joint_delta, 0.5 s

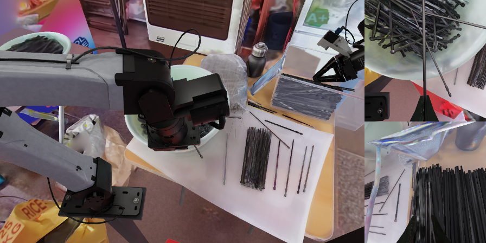R joints 10 109 77 -43 -46 -40, 373 -215 117, 7 74 -67, 85 -40 -35, 19. L joints -77 68 56 -69 -19 -80, 99 203 152, 35 -9 -93, 5 -99 11, 3. Camera -185 172 574, 63 5 -78, 5 -100 -3

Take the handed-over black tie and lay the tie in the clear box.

R534405511472506643501 L481566556561490441497
